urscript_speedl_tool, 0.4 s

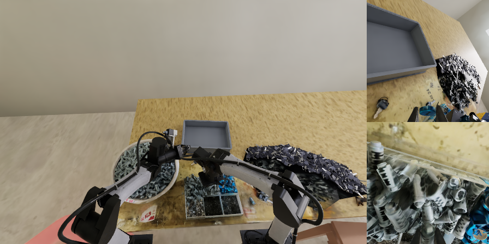R 103 799 304, -4 100 3, 94 3 33, 12. L 2 695 442, 77 33 55, 59 -70 -40, 16. Camera 896, -2 75 66, 100 2 0

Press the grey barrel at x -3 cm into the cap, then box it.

speedl(in_tool([0.233, 0.068, -0.087, 0.74, 0.17, 1.14]), a=5) # right
rq_move(232) # right
speedl(in_tool([-0.063, 0.035, 0.027, 0.16, 0.16, 0.12]), a=5) # left
rq_move(219) # left
